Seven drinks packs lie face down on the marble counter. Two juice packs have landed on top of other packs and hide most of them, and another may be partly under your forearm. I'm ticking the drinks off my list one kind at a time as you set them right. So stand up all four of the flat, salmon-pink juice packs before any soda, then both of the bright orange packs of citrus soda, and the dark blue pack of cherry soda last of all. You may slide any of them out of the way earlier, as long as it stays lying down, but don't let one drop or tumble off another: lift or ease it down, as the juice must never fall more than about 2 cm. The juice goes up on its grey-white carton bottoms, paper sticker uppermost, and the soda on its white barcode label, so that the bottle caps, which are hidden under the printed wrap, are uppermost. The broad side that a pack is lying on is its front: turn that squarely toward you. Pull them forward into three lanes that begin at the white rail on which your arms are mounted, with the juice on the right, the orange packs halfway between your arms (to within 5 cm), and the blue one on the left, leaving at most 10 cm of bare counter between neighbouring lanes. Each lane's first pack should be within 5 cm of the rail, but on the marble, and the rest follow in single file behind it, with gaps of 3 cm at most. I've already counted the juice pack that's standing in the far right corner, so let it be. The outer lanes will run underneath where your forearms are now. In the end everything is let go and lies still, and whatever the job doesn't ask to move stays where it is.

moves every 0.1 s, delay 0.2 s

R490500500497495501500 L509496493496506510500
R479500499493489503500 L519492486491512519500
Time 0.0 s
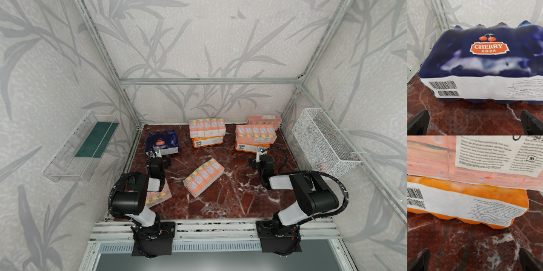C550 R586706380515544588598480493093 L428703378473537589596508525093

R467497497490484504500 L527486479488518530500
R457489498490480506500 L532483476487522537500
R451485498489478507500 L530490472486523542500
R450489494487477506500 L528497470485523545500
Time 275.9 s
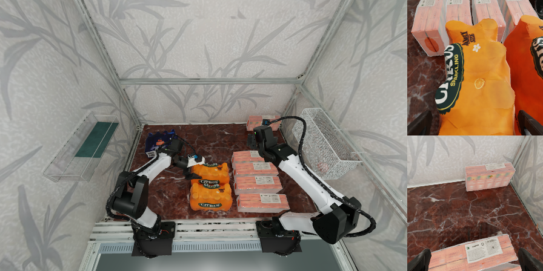C550 R574655376523555580597493477091 L498689346583556494492501400088

hold
L500500500
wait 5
L500500500500500500514
hold
hold
hold
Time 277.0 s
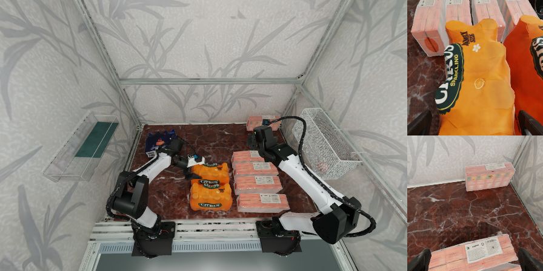C550 R574655376523555580597493477091 L498690346583556494492501400090

L501498500
L501498500
L498492500
L495487500
L488475501
L483465501
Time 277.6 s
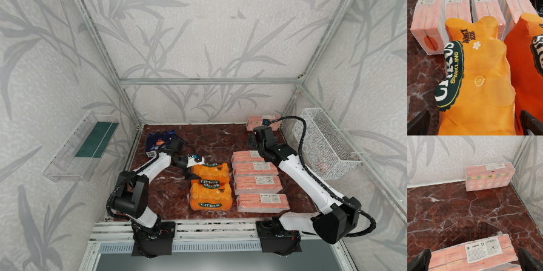C550 R574655376523555580597493477091 L497690346582557494492500400092

L474463505502493499500
L469466508502486500500
L458471513501477502500
L451474519501471504500
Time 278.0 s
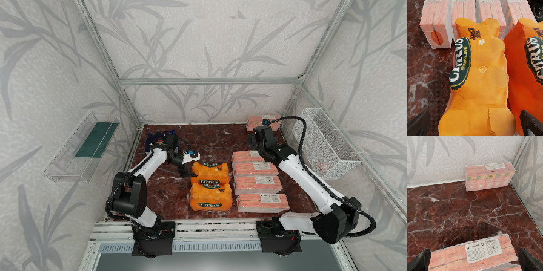C550 R574655376523555580597493477091 L490684348581559496498495400092

L442482528500464507500
L437490533500460509500
L433497538501457510483
L431501543504457511483
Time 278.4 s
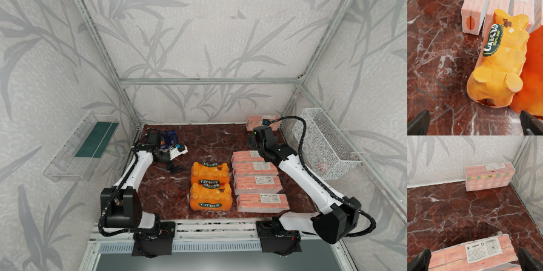C550 R574655376523555580597493477091 L473678354574564520531494405092

L430502548508457511460
L428501551512457511469
L426499552516456512460
L423496553520456512469
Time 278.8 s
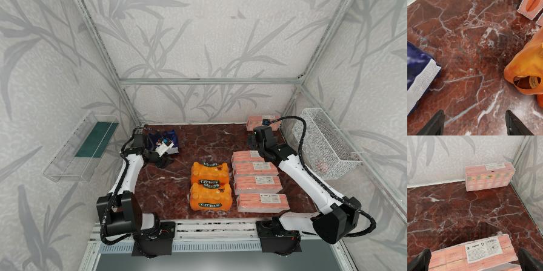C550 R574655376523555580597493477091 L451682363551574544569496428054

L421494552524456512465
L417491552526456511481
L417493552527459508500
L417493552527461505500
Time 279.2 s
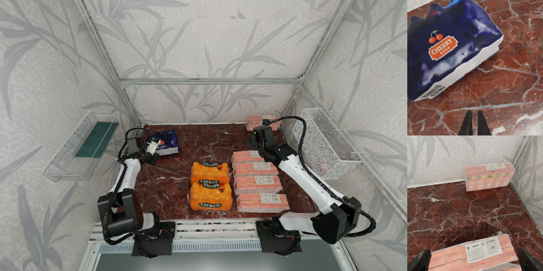C550 R574655376523555580597493477091 L429689372518576563592509463002

L427497553525471500500
L438498554523480496500
L455500556520491490500
L467496560519499487500
